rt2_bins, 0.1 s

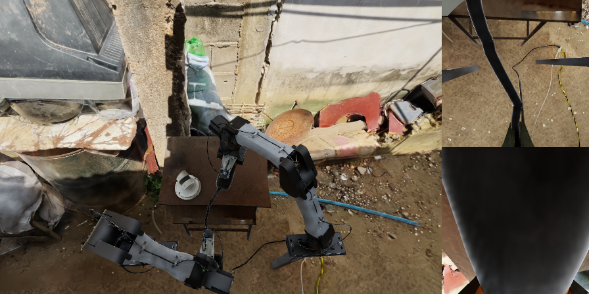R 333 -16 92, 5 2 -100, 34 94 4, 57. L -37 76 23, 29 -18 -94, -8 -98 16, 6. Camera -135 32 983, 51 -1 -86, -5 -100 -2

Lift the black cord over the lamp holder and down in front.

0 128 128 125 128 128 128 210 129 128 121 127 125 128 255
